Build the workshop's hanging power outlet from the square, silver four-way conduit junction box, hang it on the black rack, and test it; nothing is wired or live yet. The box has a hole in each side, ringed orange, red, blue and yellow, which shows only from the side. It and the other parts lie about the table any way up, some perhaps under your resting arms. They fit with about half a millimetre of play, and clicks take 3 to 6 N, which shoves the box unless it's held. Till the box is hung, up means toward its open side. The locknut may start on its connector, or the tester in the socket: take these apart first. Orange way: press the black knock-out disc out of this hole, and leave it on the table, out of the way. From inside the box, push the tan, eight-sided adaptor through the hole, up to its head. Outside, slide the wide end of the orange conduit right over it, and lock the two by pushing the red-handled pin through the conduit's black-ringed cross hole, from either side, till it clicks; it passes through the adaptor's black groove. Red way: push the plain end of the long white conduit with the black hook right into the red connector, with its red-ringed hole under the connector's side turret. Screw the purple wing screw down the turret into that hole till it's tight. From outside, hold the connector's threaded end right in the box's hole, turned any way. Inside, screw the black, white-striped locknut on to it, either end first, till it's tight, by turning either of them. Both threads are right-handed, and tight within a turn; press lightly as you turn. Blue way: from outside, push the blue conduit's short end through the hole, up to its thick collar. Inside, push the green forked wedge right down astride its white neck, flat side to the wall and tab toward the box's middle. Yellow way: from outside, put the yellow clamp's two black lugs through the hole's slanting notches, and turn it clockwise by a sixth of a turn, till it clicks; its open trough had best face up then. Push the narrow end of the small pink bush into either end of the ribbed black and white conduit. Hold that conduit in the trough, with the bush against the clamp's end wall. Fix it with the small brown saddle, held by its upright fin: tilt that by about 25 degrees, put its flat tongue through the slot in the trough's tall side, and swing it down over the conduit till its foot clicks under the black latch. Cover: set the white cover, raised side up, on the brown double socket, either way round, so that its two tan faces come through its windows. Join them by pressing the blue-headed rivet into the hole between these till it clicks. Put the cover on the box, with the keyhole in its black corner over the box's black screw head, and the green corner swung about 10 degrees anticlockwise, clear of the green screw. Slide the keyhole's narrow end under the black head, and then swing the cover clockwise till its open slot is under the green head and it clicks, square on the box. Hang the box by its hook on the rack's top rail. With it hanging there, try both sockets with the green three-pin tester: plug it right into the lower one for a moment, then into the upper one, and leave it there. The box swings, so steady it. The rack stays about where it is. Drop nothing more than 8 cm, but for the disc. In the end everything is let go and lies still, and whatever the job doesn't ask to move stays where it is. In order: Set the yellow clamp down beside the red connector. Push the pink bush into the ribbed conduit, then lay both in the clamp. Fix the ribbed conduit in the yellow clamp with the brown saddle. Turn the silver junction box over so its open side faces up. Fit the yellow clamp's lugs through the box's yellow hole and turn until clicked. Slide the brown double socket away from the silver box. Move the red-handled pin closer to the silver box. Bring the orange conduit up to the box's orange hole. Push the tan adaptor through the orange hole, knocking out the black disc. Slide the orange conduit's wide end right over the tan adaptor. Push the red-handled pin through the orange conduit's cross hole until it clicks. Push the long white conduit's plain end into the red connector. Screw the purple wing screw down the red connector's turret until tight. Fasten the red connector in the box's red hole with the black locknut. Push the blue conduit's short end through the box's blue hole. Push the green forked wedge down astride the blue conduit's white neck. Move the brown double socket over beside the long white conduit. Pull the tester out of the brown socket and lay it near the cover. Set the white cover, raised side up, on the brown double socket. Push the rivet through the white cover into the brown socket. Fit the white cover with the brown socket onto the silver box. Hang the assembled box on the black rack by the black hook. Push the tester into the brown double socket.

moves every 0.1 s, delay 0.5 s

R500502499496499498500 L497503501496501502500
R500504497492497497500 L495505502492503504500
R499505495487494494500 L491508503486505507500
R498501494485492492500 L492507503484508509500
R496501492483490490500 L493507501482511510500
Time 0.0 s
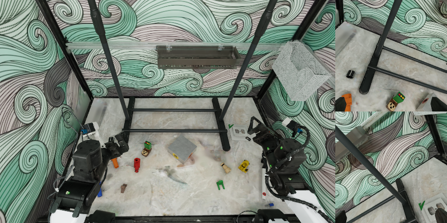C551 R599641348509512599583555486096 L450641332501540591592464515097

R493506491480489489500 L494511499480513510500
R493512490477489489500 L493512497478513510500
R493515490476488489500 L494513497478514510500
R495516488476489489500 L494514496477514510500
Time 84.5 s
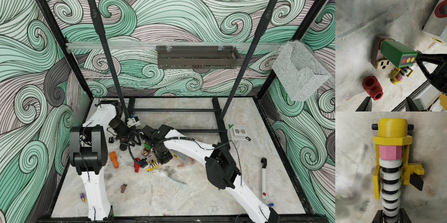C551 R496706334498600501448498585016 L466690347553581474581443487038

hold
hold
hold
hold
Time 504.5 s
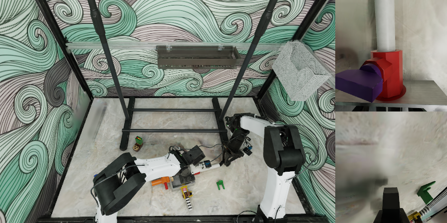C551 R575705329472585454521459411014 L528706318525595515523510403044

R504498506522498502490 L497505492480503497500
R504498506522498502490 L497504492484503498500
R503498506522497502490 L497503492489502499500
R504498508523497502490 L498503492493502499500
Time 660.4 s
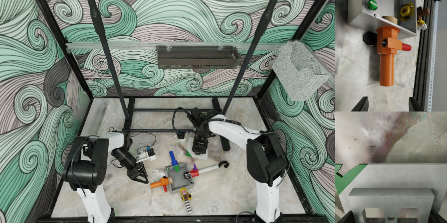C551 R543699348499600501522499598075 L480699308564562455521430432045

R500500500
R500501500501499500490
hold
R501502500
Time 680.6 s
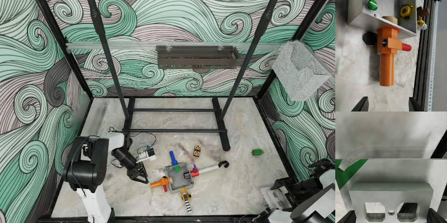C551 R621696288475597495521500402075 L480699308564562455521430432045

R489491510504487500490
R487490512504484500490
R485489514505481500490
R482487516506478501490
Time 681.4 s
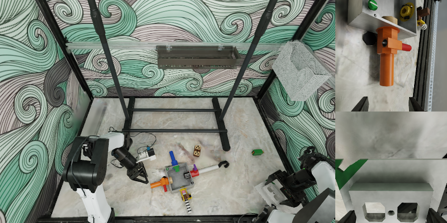C551 R615691292477597491545502411075 L480699308564562455521430432045

R478490518505475503490
R477492518504475503490
R478493518504474503490
R478494519504474503490
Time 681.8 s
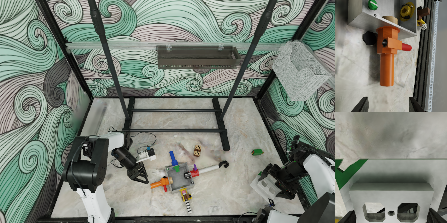C551 R610688298481598489565504424075 L480699308564562455521430432045

R478495519505474502490
R478496519505474502490
R478496519505474502490
R479497520505474502490
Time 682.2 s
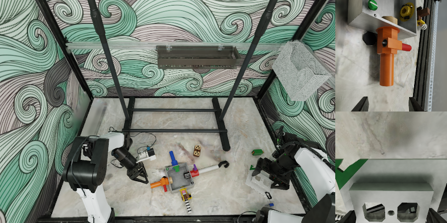C551 R603685303484598487583507444075 L480699308564562455521430432045

R480498521505474502490
R480499521506473502490
R480500522506473502490
R480501522506472501490
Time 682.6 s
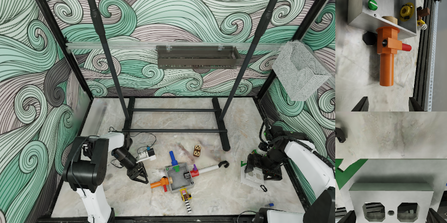C551 R597683309486598486594508468075 L480699308564562455521430432045

R480501523506472501490
R480503523506472501490
R480503523506472501490
R480504523506472501490
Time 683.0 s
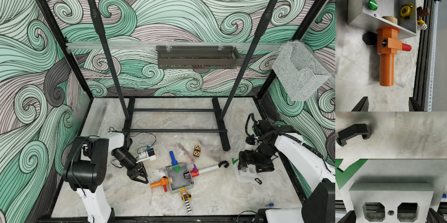C551 R590682314489598485599510493075 L480699308564562455521430432045

R480505523506472501490
R479505524506472502490
R479506524506472502490
R479507524507472502490
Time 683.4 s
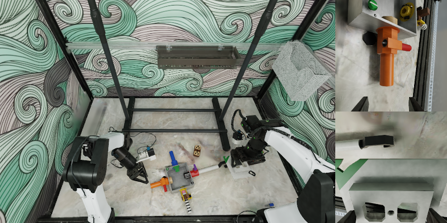C551 R584682319492599485597511519075 L480699308564562455521430432045

R478508523507471502490
R478509523506471501490
R477509525506471501490
R477510525506471501490
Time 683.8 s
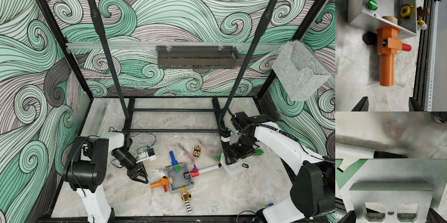C551 R578684325495599486589510544075 L480699308564562455521430432045

R478511524506471502490
R478512523506471502490
R479512522506473502490
R482510518505478502490
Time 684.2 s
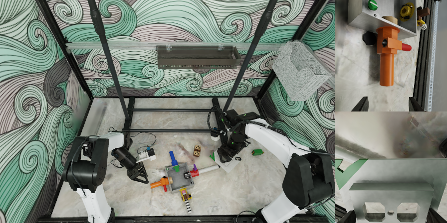C551 R572686331499599489574508566075 L480699308564562455521430432045

R484508516505481502490
R486507514504484502490
R487507513504485502490
R488507512503487502490
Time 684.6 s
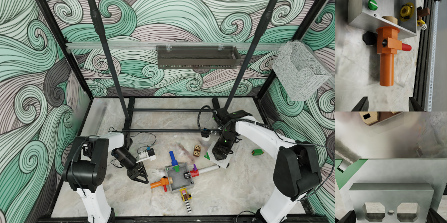C551 R567690337501600492555506583075 L480699308564562455521430432045

R489508510503489501490
R489508510503490502490
R488508509503490502490
R489507509503490502490
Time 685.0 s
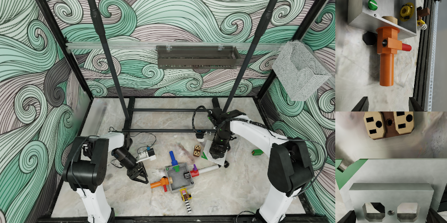C551 R563692340501600495540504591075 L480699308564562455521430432045

R490505508503492502490
R492504506503494502490
R493502505502496502490
R493502504502496501490
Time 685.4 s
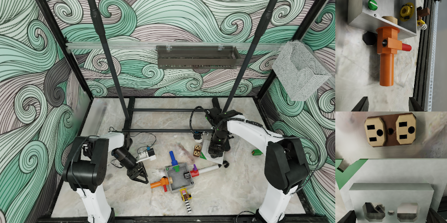C551 R562694342501600496533504594075 L480699308564562455521430432045

R493502504502497501490
R493502503501497501490
R495502503501498501490
R497501503
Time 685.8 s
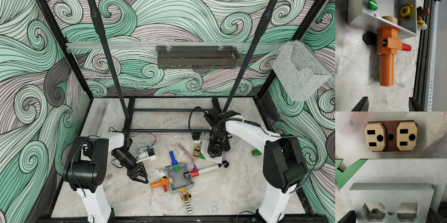C551 R561695343501600497528503596075 L480699308564562455521430432045

R498501501
hold
hold
hold
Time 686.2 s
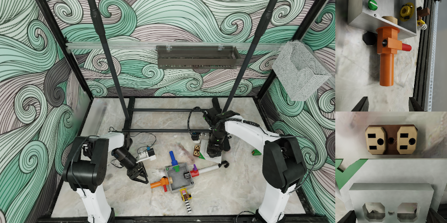C551 R560696344501600498526502596075 L480699308564562455521430432045

hold
R489496501
R478491504
R470496506
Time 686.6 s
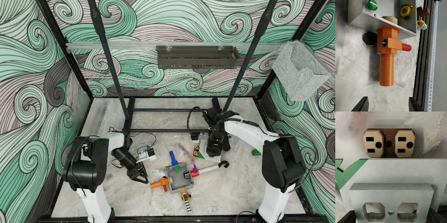C551 R559696344501600499525501597075 L480699308564562455521430432045

R472503504
R479510499498504499490
R485511499498505499490
R488508500499505500490
R491506502500504500490
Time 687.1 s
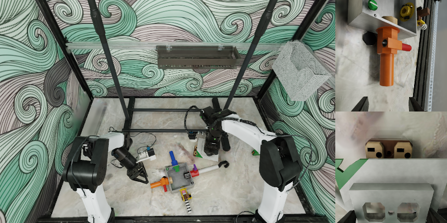C551 R555694346500600500523500597075 L480699308564562455521430432045

R495506503501504500490
R496507503501503500490
R497508503
R497510502
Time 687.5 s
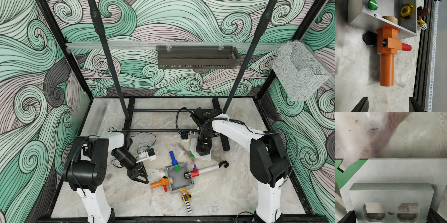C551 R547697346501600499523501597075 L480699308564562455521430432045

R498510501
R500508500
R501506499
R503505498
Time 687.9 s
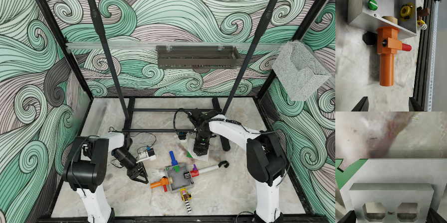C551 R545699347501600499524501597075 L480699308564562455521430432045

R503505497
R503505497
R503505497
R503504497
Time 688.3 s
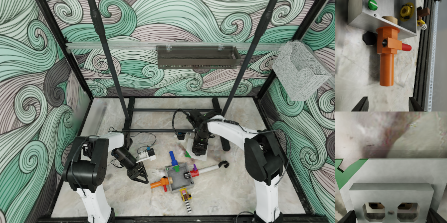C551 R543701348500600500524500597075 L480699308564562455521430432045

R503503497
R502502498
hold
hold
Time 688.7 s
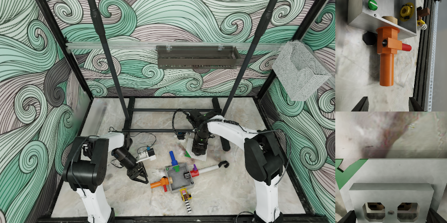C551 R543701348500600501525499597075 L480699308564562455521430432045

hold
R502500501
R503501502
R503501502
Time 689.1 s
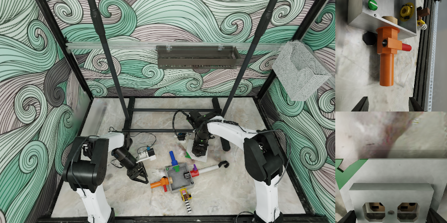C551 R544702347501600499526500597075 L480699308564562455521430432045

R502501502
R502501501
R502501501
R502501501
R502500501
hold
R502501501499500501490
R502502501
R502503500
R501503500
R500503499
R500503499498499501490
R500504498
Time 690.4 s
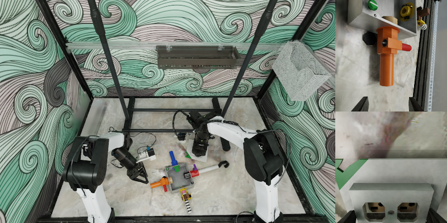C551 R544703348501600500526500597075 L480699308564562455521430432045

R501504498
R496502500500499502490
R490500503501499504490
R494499505502499503490
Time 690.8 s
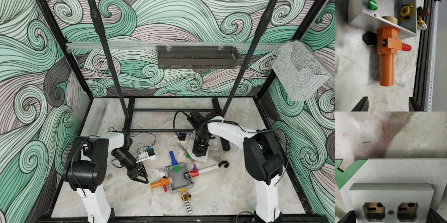C551 R545703348501600499526500596075 L480699308564562455521430432045

R500499507502500502490
R505500504501501500490
R507500500499501498490
R506501495497500498490
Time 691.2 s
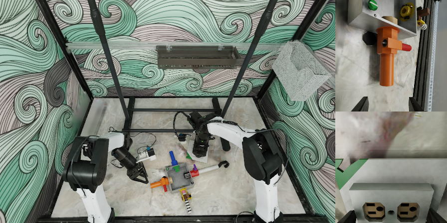C551 R545705347501600499526501597075 L480699308564562455521430432045

R506502490495499497490
R502502488494499499490
R498502487494499500490
R495501491496499502490
R493500494497499503490
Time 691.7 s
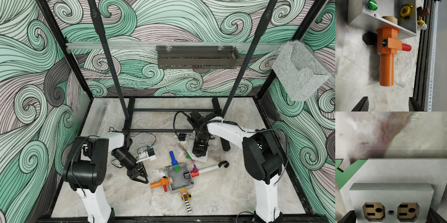C551 R545705348501600499526500597075 L480699308564562455521430432045

R493500495497499503490
R496502496498499502490
R499503498498500501490
R499503498
R500504499
R501503500500500501490
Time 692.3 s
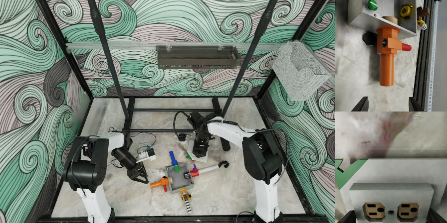C551 R545705347501600498526501597075 L480699308564562455521430432045

R500500501
R499497501
R499497501
R499497501
R499497501
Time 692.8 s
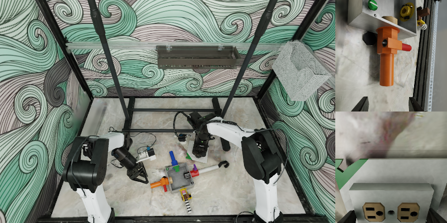C551 R545706347501600498526502597075 L480699308564562455521430432045

R499497501
R499497501
R499497501
R499497501
R499497501
R499497501
R499497501
R499497501
R499497501
R499497501
R499498501
R499497501
R499497501
R499498501
R499498500
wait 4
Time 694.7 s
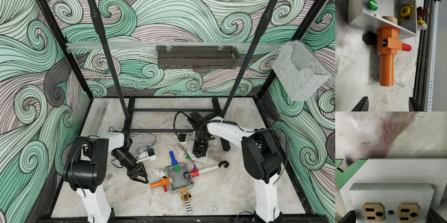C551 R545706347500600498526502597075 L480699308564562455521430432045

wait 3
R500499500501500500523
R500499501501500500523
R500499501501500500520
hold
hold
R501502500
hold
R501502500
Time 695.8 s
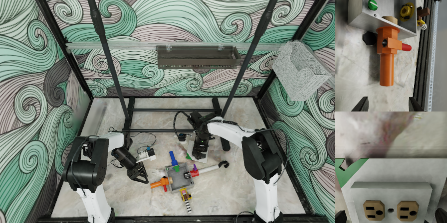C551 R545705348500600498526502597096 L480699308564562455521430432045

R501502499
R501502499
R501493499
R502484499
R504475497499502500500
R505466497500505500500
R510472491499510500500
R515481487497515500500
R522492481495520499500
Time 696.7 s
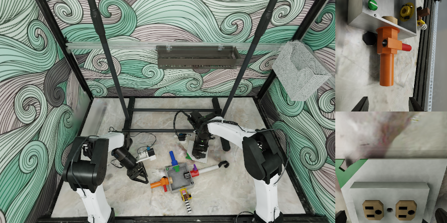C551 R545705348500600499526501597096 L480699308564562455521430432045

R526499476493524499500
R526501474493526500476
R523499476494527501476
R522498477495528501461
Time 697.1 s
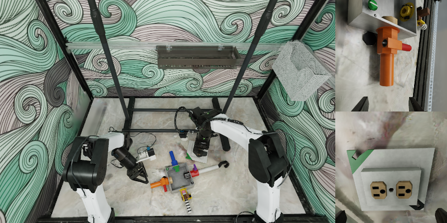C551 R546696347499600500530500595096 L480699308564562455521430432045

R521498479495528501473
R521500478495528501461
R521501479495528502474
R521501478495528502487
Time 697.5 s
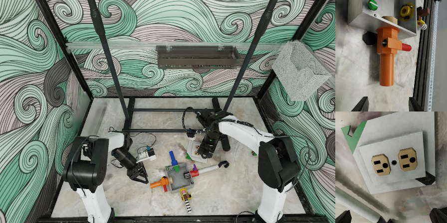C551 R554695341500600496550503587079 L480699308564562455521430432045

R520500479496528502500
R519500480496527501500
R519501480496527501500
R520502480495527501500
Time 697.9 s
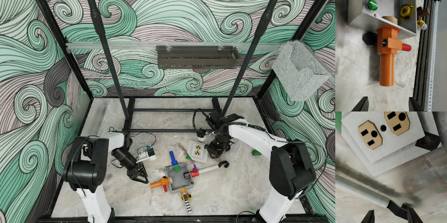C551 R562694335498600493571506570029 L480699308564562455521430432045

R520502479495528501500
R520502479495527501500
R520502479495527501500
R520502479495527502500
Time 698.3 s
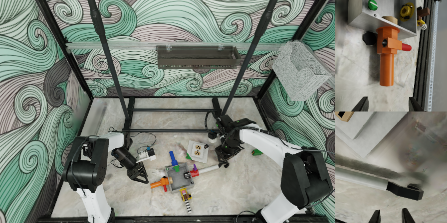C551 R569693328496599491587508549022 L480699308564562455521430432045

R521503478494527501500
R520503477494527501500
R520503477494526501500
R520503476493526501500
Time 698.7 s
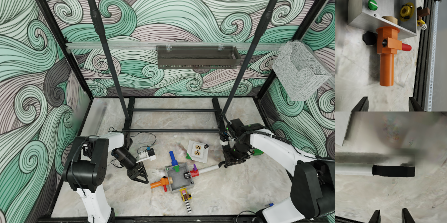C551 R577693323493599490597510523022 L480699308564562455521430432045

R520504476493526502500
R520504475493526502500
R519504475493526502500
R519504475493525501500
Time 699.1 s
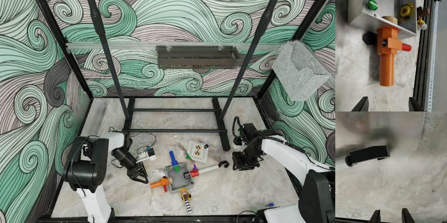C551 R585693317489599490599511496022 L480699308564562455521430432045

R518504475493525501500
R519504475493525502500
R519504475493525502500
R519504475493524502500
